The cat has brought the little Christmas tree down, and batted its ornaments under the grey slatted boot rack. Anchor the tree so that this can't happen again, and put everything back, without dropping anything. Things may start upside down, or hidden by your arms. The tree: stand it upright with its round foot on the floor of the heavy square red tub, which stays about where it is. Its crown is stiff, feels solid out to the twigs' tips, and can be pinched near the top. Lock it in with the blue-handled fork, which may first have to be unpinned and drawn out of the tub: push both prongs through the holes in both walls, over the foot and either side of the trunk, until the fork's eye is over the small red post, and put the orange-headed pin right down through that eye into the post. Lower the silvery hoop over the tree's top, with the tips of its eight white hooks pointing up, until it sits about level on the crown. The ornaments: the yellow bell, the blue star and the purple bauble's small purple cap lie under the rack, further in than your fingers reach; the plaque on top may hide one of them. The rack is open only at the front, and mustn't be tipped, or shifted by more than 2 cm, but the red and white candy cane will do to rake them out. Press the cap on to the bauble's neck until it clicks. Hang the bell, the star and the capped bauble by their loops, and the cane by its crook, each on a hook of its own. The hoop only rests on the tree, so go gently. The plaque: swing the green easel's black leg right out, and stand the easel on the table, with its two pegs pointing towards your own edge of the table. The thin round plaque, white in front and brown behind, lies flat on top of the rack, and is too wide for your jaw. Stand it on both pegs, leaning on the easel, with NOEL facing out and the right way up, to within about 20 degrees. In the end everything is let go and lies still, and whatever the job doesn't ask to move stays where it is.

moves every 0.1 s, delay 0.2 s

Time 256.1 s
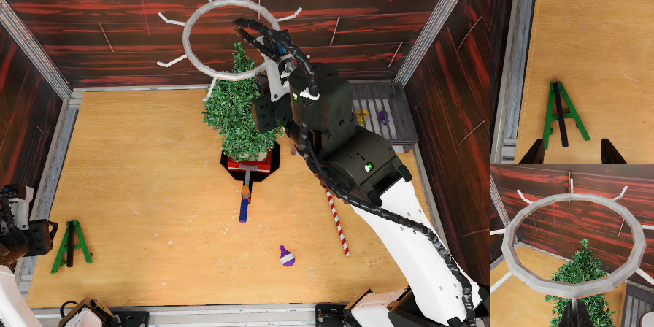C563 R506611350457531585589499546004 L382683304496582557600500507042

R504469507510495506496
R503466504511496507496
R502464501511496507496
R501463499512497507496
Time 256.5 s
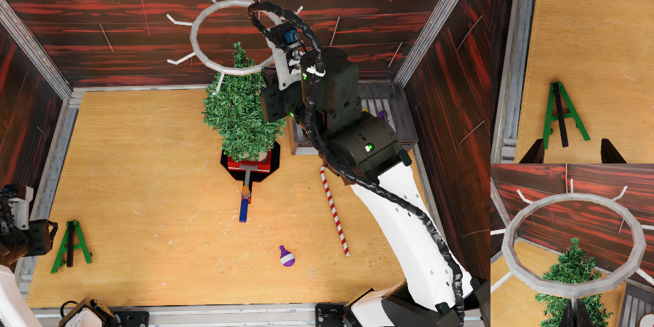C563 R508615356455534582588499548004 L382683304496582557600500507042

R500463498512498507496
R500462497512498506496
R500463497511499506496
R500463497511499506496
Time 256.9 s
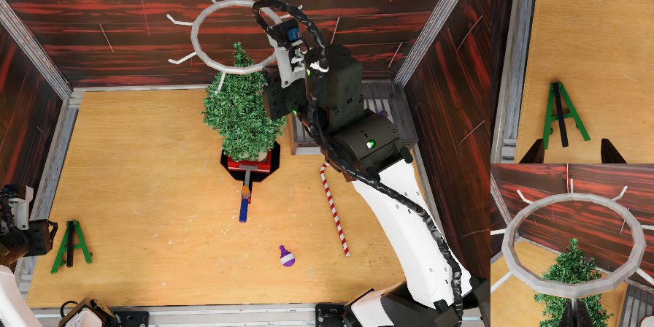C563 R509615357453534582587500550004 L382683304496582557600500507042

R501464497511499507496
R501465496511499506496
R501465496511499506496
R501465496511499506496
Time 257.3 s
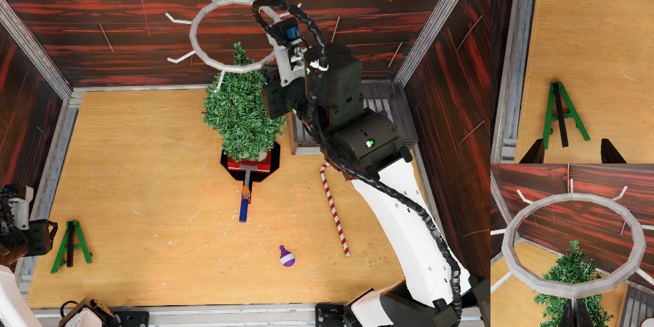C563 R508614357453534582587500550004 L382683304496582557600500507042

R501465496511499506496
R501465496511499506496
R502466496510499506496
R502470496509500506496
R502479496507500504496
R502487497504500503496
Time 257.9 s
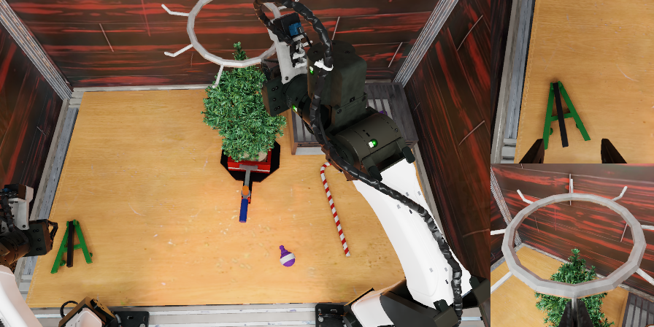C563 R508609357451527583586500551004 L382683304496582557600500507042

R503490496503500502496
R503491496
R503491496
R503491496
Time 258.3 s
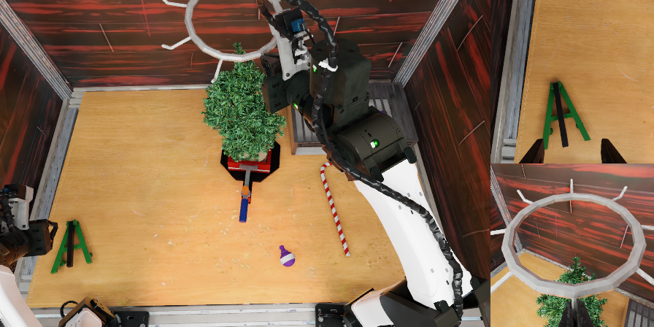C563 R508608357451526583586500551004 L382683304496582557600500507042

R503491496
R503492496
R503493496
R502496497
hold
R500502500
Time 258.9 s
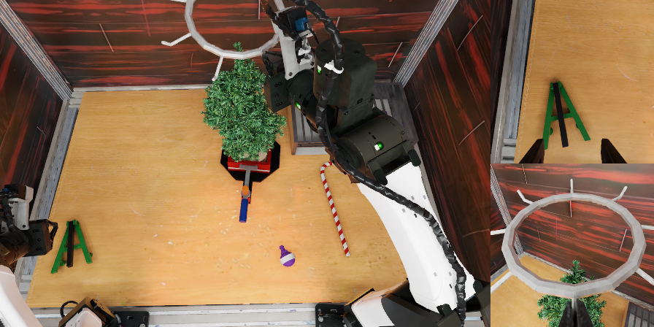C563 R509605356451522584586500551004 L382683304496582557600500507042

R499503501
R499504501
R500508501498500499496
R500514501497500498496
R500525500494500497496
R500536500492500496496
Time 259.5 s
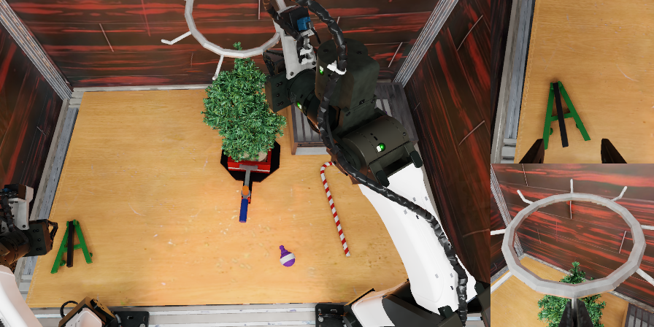C563 R509605356451522584586500551004 L382683304496582557600500507042

R499543500490500495496
R499544500490500495496
R499544500491500495496
R500544499492500496496
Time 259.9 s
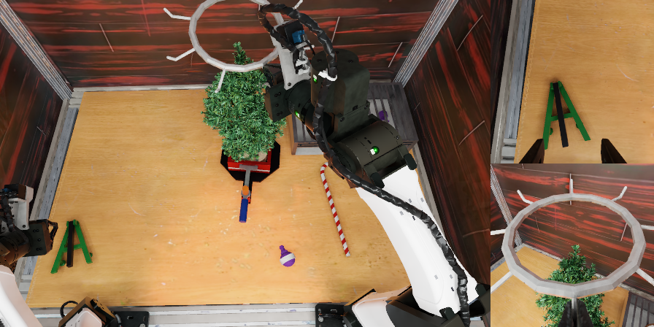C563 R509614356451530582586500551004 L382683304496582557600500507042

R500545499494500497496
R500545500496500498496
R499544501497500499496
R498542502
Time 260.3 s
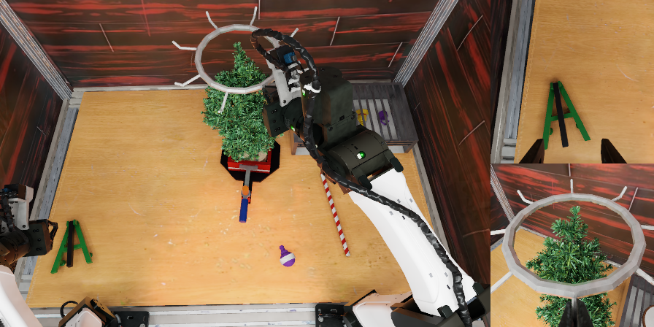C563 R509629355453539579586500551004 L382683304496582557600500507042

R498534502
R499526502501501501496
R499516502
R499510501
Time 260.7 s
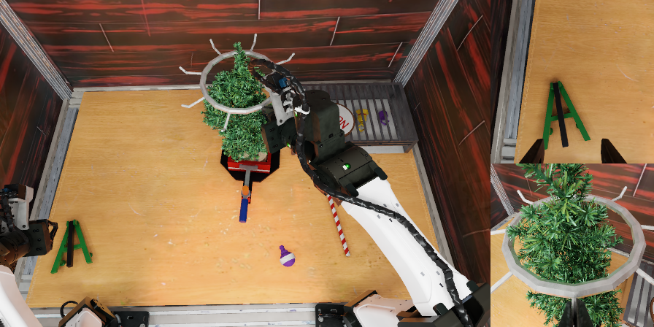C563 R509644355454544577586500551004 L382683304496582557600500507042

R499508500
R499510500
R499511500
R500512500
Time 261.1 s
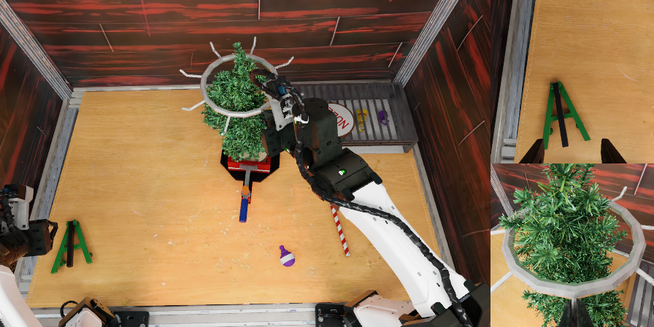C563 R509646355453541579586500551004 L382683304496582557600500507042

R500512499
R500513498497500499496
R500513498497500499496
R500513498497500499496
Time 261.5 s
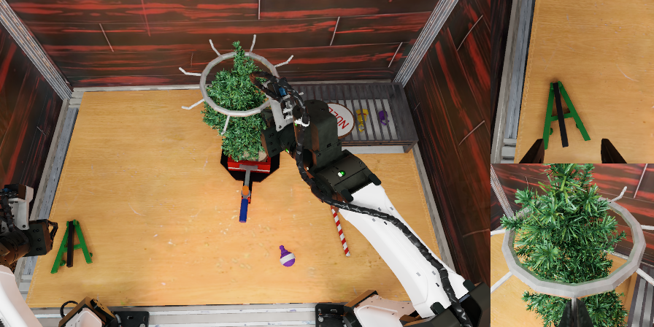C563 R509646356453539579586500551004 L382683304496582557600500507042

R501513498497500498496
R501513498496500498496
R501513498496501498496
R501513498496501498496
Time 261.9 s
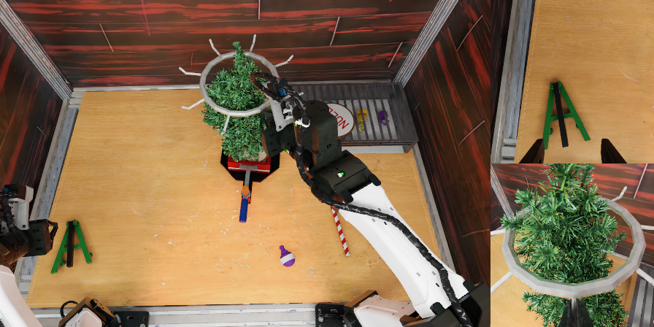C563 R509646356453539579586500551004 L382683304496582557600500507042

R501513498496500498496
R500513498496500498496
R500513498496500498496
R501512498496501498496
R501513498496500498496
R501513498496500498496
R500513498496500498496
R501513499496501498496
R501512499496501498496
R501513498496501498496
R500513498496500498496
R500513498496500498496
R500513498496500498496
R501513498496500498496
R501513498496500498496
R501512498496500498496
R501512498497501498496
R501513499496501498496
R501512498496500498496
R501515498496500498496
R500518498496500498496
R501519499496501498496
R501520499496501498496
R500519499496500498496
R500519499495500498496
R501519498495500498496
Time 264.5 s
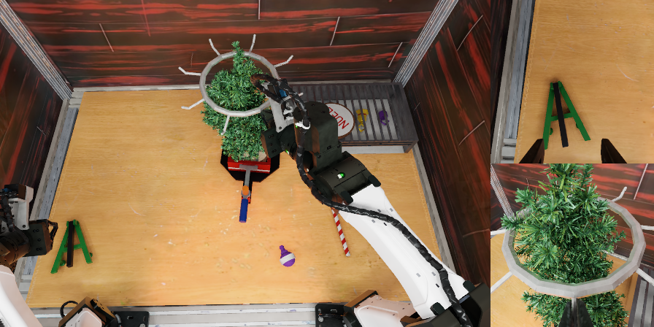C563 R509646356453537580586500551004 L382683304496582557600500507042

R501519498495500497496
R501520498495501497496
R501519499495501497496
R501519498495501497496
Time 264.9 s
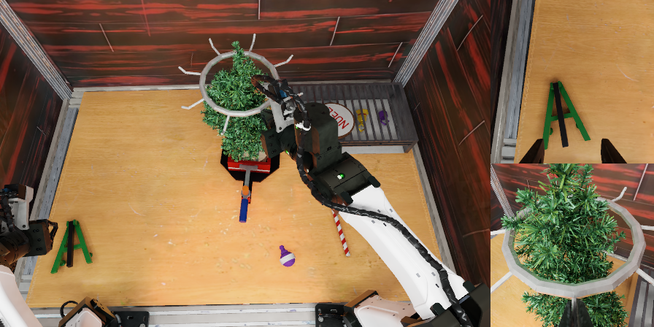C563 R509646356452537580586500551004 L382683304496582557600500507042

R501519498494500497496
R501519498494500497496
R501519498495500497496
R501519498495500497496
R501519498494501497496
R501519499494501497496
R501519498494500497496
R501519498494500497496
R501519498494500497496
R501519499495501497496
R501519499494501497496
R501519498494500497496
R501519498494500497496
R501519498494500497496
R501519498495501497496
R501519499495501497496
R501519499494501497496
R501519499494500497496
R500519498494500497496
R500518497494500497496
R499516496494501497496
R498515495494500497496
R499515495494501497496
R499514495494501497496
R500514495495501497496
R500514494494501497496
R500513495494501497496
R499513495495500497496
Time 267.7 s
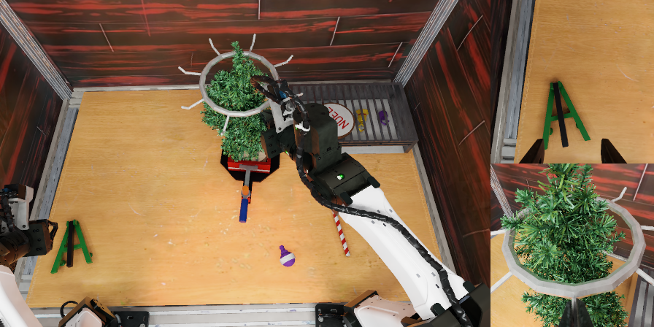C563 R508646355453537580586500551004 L382683304496582557600500507042

R499513495495500498496
R499513495495500498496
R499513495495500498496
R499513495495500498496
R499513495495500498496
R499513496495500498496
R500512497495500498526
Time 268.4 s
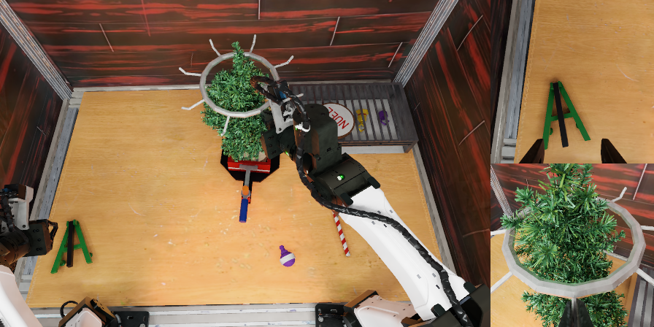C563 R509647355453537580586499551004 L382683304496582557600500507042

R500512499496501498526
R500511499496501498519
R501512499496501498500
R502511500496501498500
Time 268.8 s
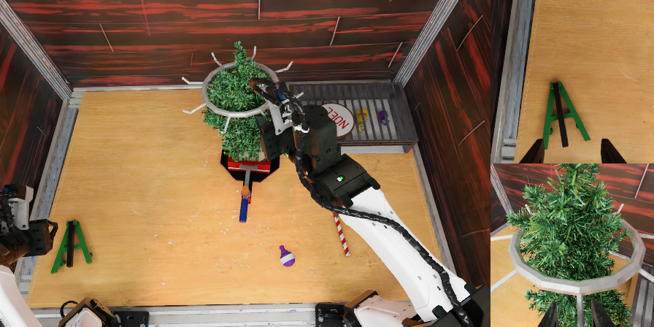C563 R508647354453538580586499551028 L383683304496582557600500507042

R503511500496501498500
R502511500496501498500
R502512500496501498500
R505510496496501498500
R508507491496501498500
R514502480496501498500
R519501471495501498500
R522502466494501497500
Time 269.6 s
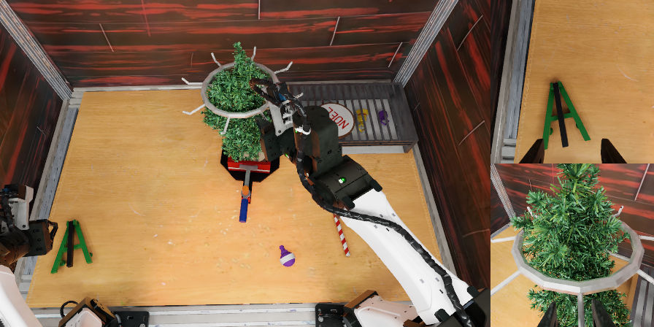C563 R509644352452536580586499552029 L383683304496582557600500507042

R522505465492501496500
R525523465488502494500
R529539464484503492500
R536559463480504490500
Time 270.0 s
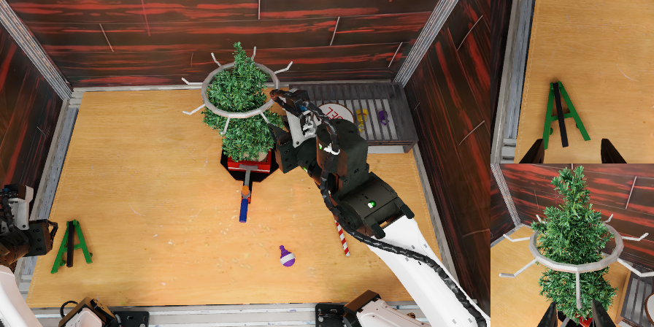C563 R515636342452533581586499551029 L383683304496582557600500507042

R541570462477505488500
R544575461475505487505
R543575460475504487505
R542575458475503488500
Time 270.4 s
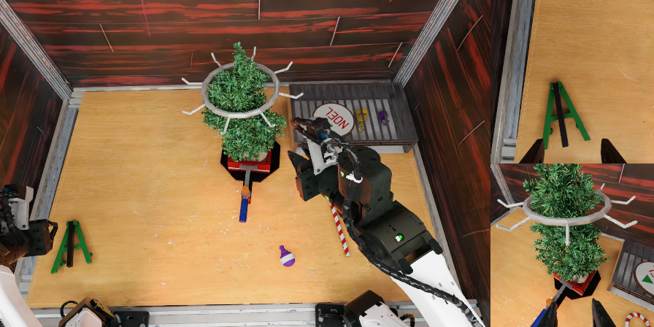C563 R526646330457544579588500548030 L383683304496582557600500507042

R541576457475502488500
R539578460474503489500
R537579462473504489500
R534582466472506491500
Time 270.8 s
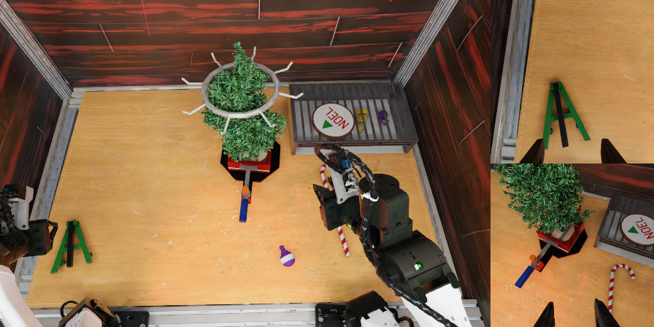C563 R541663319467559573591500541033 L383683304496582557600500507042

R533584469471507492500
R531580472472507493500
R529574473474507494500
R524564476478506496500
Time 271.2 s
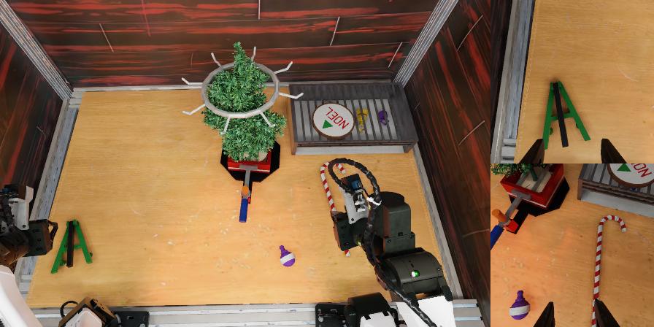C563 R553684311480576562595500531033 L383683304496582557600500507042

R521559477479505497500
R517549481482504497500
R514541484485503498500
R510532486488502498500
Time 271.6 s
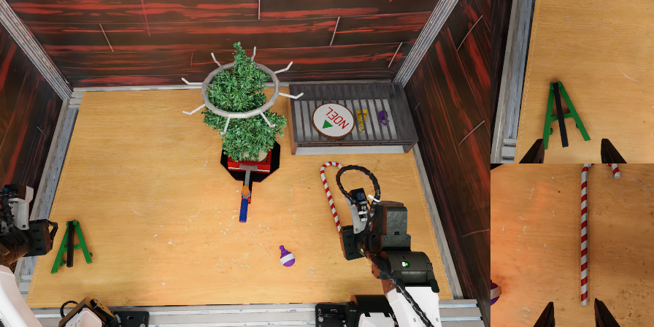C563 R562702306490587549598500521033 L383683304496582557600500507042

R509527487489501498500
R506522488490500499500
R505519488491500499500
R503516488492500500500
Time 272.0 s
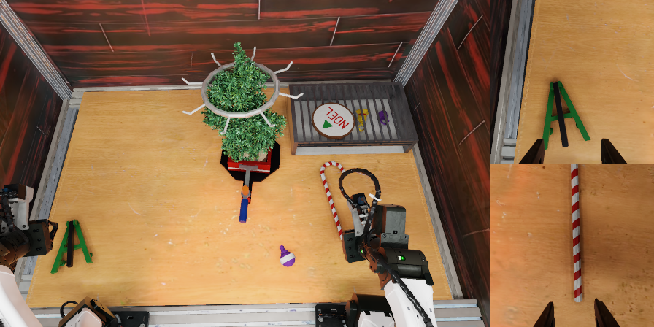C563 R566710305493590543598499518033 L383683304496582557600500507042

R501514487492500500500
R501513487492500500500
R500513487492500500500
R500513487492500500500
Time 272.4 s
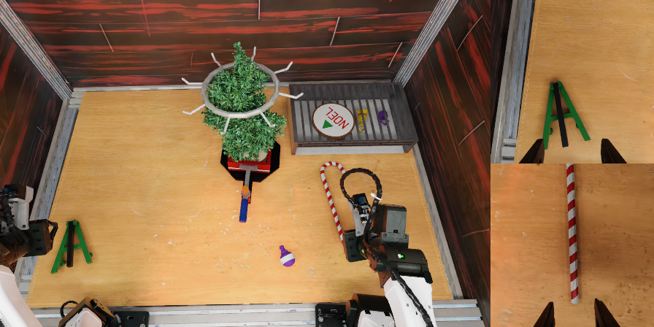C563 R566710305494590543598499517033 L383683304496582557600500507042

R500513487492500500500
R500513486491500501500
R500513486491500501500
R500512487492500501500
R500511487493500500500
R500510487493499500500
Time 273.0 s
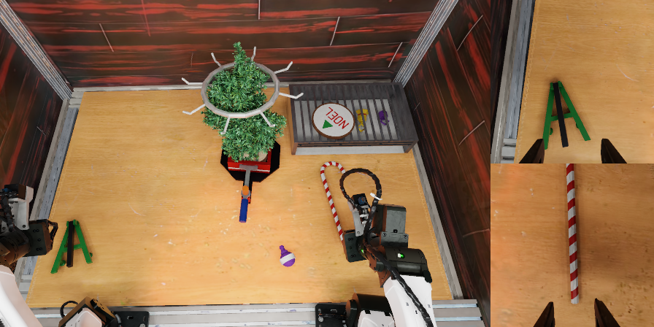C563 R566711305494590543599499517033 L383683304496582557600500507042

R500509488493499500500
R500509489493499501500
R500509489493500501500
R500509489493500500500
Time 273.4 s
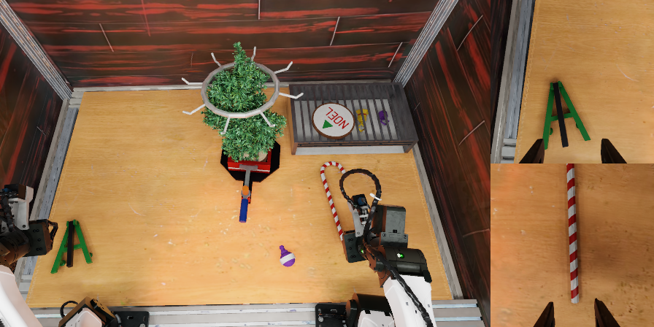C563 R566711305494590542598499517033 L383683304496582557600500507042

R499509489493499501500
R499509489493500501500
R499509489493500501500
R499508489493500501500
R499508489493500501500
R499508489493500501500
R499508489493500501500
R499508489493500501500
R499507490494500500500
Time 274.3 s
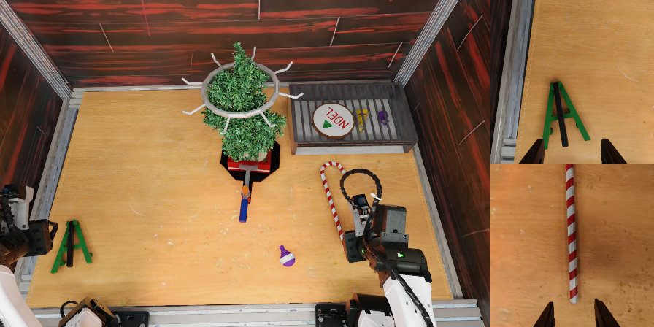C563 R567712304494591542599499517033 L383683304496582557600500507042

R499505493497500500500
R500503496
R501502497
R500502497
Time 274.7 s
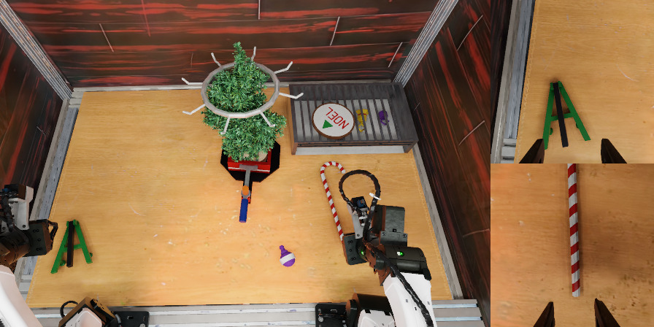C563 R566713302494592537599500517033 L383683304496582557600500507042

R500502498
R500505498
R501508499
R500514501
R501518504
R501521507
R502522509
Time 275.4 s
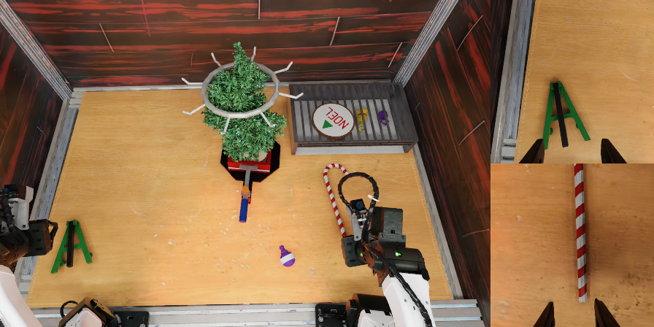C563 R566716301493593536599500517033 L383683304496582557600500507042

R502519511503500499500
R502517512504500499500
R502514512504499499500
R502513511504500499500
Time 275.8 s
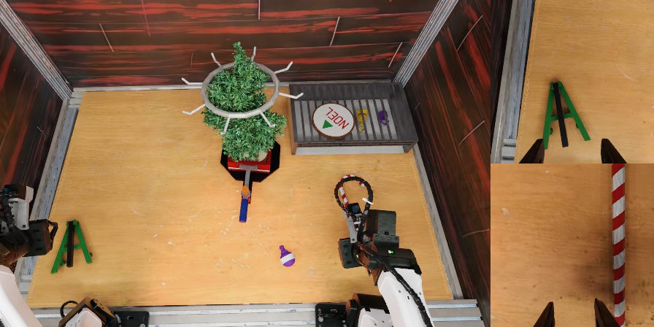C563 R566724301493594533599501517033 L383683304496582557600500507042

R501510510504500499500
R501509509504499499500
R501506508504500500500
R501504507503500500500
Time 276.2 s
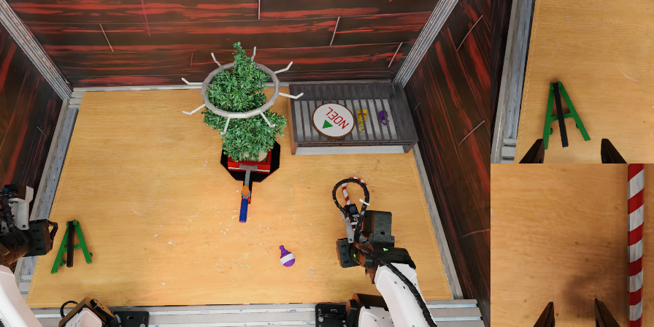C563 R566729302493594533599501517033 L383683304496582557600500507042

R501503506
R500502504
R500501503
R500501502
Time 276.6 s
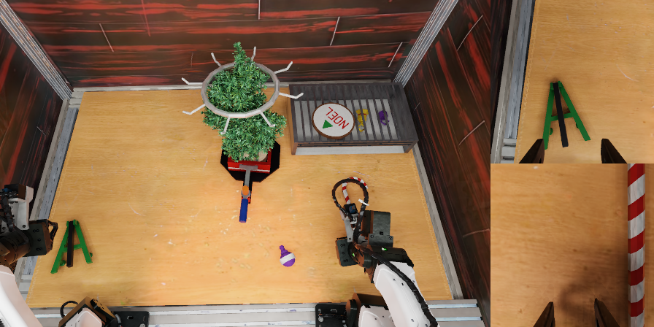C563 R567730304494594534599501517033 L383683304496582557600500507042

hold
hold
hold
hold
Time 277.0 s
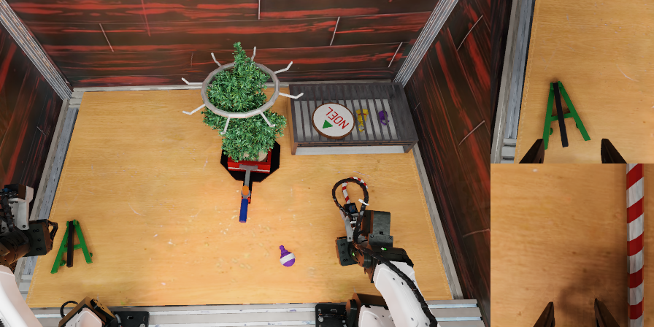C563 R567730304494593535599500517033 L383683304496582557600500507042

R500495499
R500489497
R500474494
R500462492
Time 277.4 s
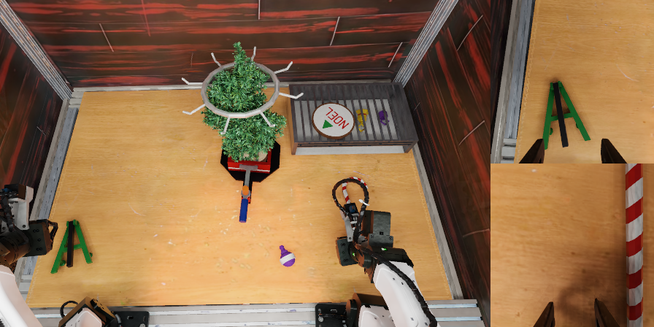C563 R567730304494593535599500517033 L383683304496582557600500507042

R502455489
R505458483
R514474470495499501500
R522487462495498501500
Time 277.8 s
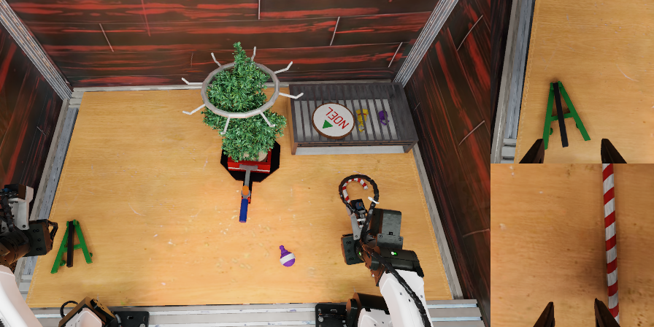C563 R569719304495592540599498516033 L383683304496582557600500507042

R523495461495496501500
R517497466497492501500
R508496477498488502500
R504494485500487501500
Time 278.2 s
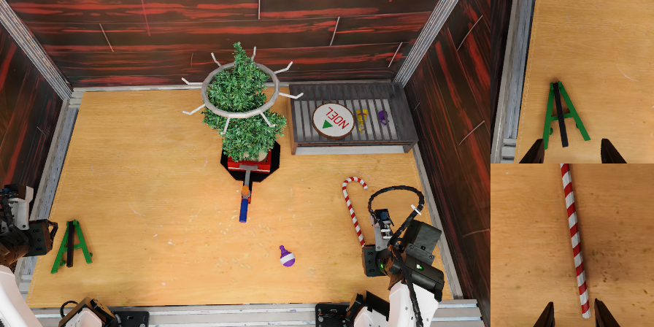C563 R579715294500593538600498507033 L383683304496582557600500507042

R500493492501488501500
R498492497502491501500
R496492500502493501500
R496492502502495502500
